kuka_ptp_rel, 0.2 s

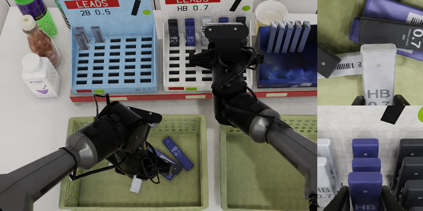R joints 40 125 -96 -79 34 94, 526 -12 132, 89 6 -46, 7 -100 0, 19. L joints -36 96 -62 2 61 -22, 250 148 52, -5 2 -100, -20 -98 -1, 19. Camera -3 -3 879, 44 14 -89, 10 -99 -10

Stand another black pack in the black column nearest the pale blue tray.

R: PTP_REL {A1 -0.06, A2 0.02, A3 0.25, A4 -0.41, A5 -0.10, A6 0.47}
R: GRIP(8.0)
L: PTP_REL {A1 -0.16, A2 -0.24, A3 0.09, A4 1.35, A5 0.18, A6 7.35}
L: GRIP(7.3)
